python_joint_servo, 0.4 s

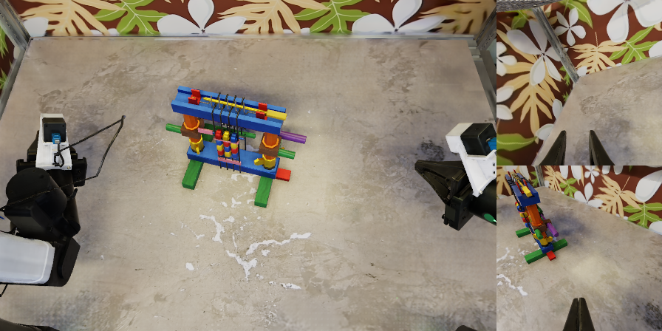R joints -23 54 32 -21 -56 -38, 277 -265 185, 69 60 -41, 66 -75 0, 0. L joints -3 93 13 75 -25 24, 364 357 138, 92 37 -10, 29 -85 -44, 22. Camera -6 -5 720, 48 1 -88, 1 -100 -1
right.servo_j([-0.398, 0.950, 0.560, -0.362, -0.971, -0.672])
right.gripper.move(0.000)
left.servo_j([-0.045, 1.621, 0.220, 1.307, -0.437, 0.425])
left.gripper.move(0.022)

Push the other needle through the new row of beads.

left.servo_j([-0.020, 1.557, 0.275, 0.982, -0.690, 0.065])
